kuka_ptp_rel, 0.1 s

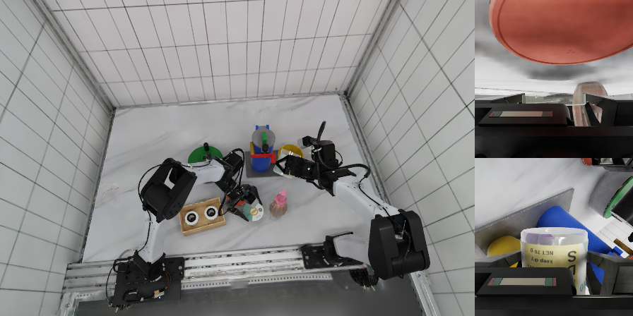R joints 8 71 35 -10 -28 29, 310 -181 111, 54 55 -63, -5 77 63, 73. L joints -42 123 73 -42 59 95, 173 -47 33, -59 -63 -52, 71 -70 5, 76. Camera -121 13 933, 50 -2 -86, -7 -100 -2

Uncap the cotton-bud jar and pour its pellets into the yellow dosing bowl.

R: GRIP(69.2)
L: PTP_REL {A1 0.02, A2 0.18, A3 -0.22, A4 0.30, A5 0.00, A6 0.04}
L: GRIP(70.5)
